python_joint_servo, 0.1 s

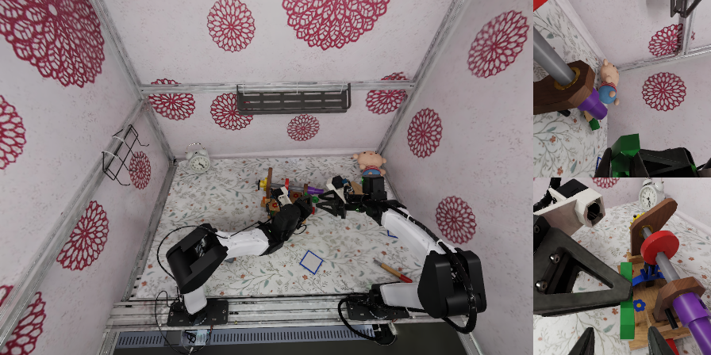R joints 4 77 49 -15 -58 -32, 313 -137 215, 33 87 -37, 92 -39 -8, 37. L joints -57 102 55 36 -20 -77, 325 -94 214, 79 -60 -16, -6 -32 94, 13. Camera -133 65 891, 64 -1 -77, -3 -100 -1
right.servo_j([0.078, 1.348, 0.860, -0.258, -1.004, -0.561])
right.gripper.move(0.037)
left.servo_j([-0.996, 1.773, 0.960, 0.632, -0.344, -1.343])
left.gripper.move(0.013)

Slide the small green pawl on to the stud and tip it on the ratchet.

right.servo_j([0.104, 1.380, 0.853, -0.190, -0.981, -0.519])
right.gripper.move(0.038)
left.gripper.move(0.000)
